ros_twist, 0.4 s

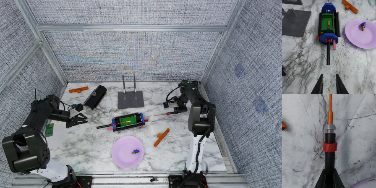R 410 -298 63, -4 18 -98, 99 12 -1, 13. L 288 261 171, 18 -73 -66, -97 -24 0, 21. Camera -126 -51 887, 65 -1 -76, -1 -100 1

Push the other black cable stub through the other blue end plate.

right_twist: {linear: {x: -0.008, y: 0.062, z: -0.020}, angular: {x: 0.02, y: 0.02, z: 0.02}}
right_gripper: {position: 0.000}
left_twist: {linear: {x: 0.000, y: 0.000, z: 0.000}, angular: {x: 0.00, y: 0.00, z: 0.00}}
left_gripper: {position: 0.020}
